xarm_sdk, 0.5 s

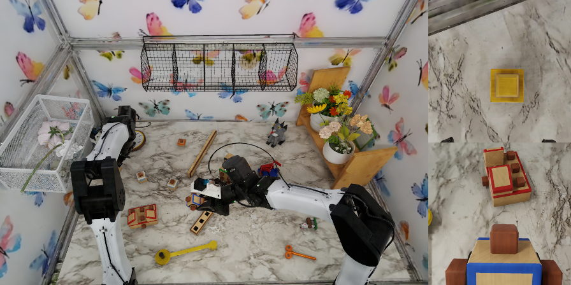R 256 105 126, 1 82 -57, 100 -1 0, 31. L 449 424 111, 15 47 -87, 94 -33 -2, 53. Camera -120 62 867, 65 0 -76, -1 -100 0
right.set_servo_cartesian([255.8, 104.7, 126.3, 180.0, -55.2, 89.5])
right.set_gripper_position(276)
left.set_servo_cartesian([449.5, 424.3, 110.6, -178.9, -29.3, 70.1])
left.set_gripper_position(481)

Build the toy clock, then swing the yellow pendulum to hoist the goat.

right.set_servo_cartesian([255.8, 104.7, 126.2, 180.0, -55.2, 89.5])
right.set_gripper_position(136)
left.set_servo_cartesian([457.7, 433.3, 73.2, -180.3, -29.6, 70.4])
left.set_gripper_position(480)
